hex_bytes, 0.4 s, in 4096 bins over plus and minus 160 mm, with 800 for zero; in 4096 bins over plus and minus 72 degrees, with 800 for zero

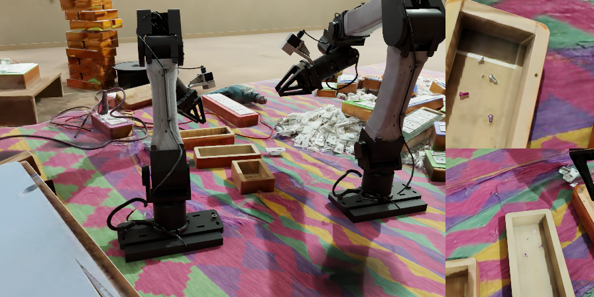R 151 256 1008, -88 48 -5, -5 1 100, 40. L -69 373 1123, 57 82 11, 46 -20 -86, 39. Camera 462, 0 38 92, 100 0 0

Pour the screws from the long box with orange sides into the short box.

8008008008008008009367CB54879685493393993E
